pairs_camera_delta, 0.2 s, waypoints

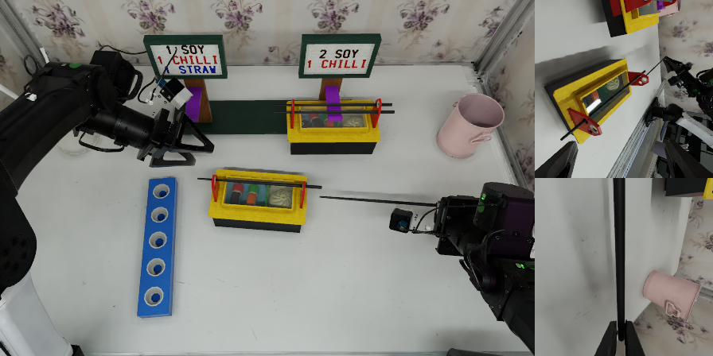R 327 56 687, 6 -31 95, 6 -95 -31, 6. L -126 -44 657, 84 33 44, 52 -22 -82, 80. Camera 717, 0 -49 -87

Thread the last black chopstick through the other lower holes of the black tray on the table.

R: position x=+0 y=-4 z=-3 rotation rx=+0.6 ry=-0.1 rz=-0.2 grip=-6 | L: position x=+0 y=+0 z=+0 rotation rx=+0.1 ry=+0.5 rz=+0.2 grip=+1
